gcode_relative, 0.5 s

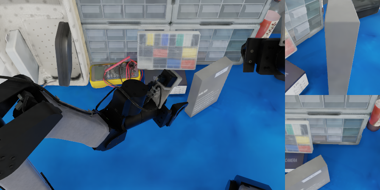R 273 -274 317, 84 1 -55, 0 -100 -1, 92. L 276 -99 134, 55 -79 -28, -82 -57 0, 62. Camera -126 3 704, 58 -1 -81, -1 -100 1

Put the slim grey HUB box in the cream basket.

T2 G91 G1 X8.4 Y-19.4 Z-5.4 A0.7 B0.3 C-0.5 S63.1
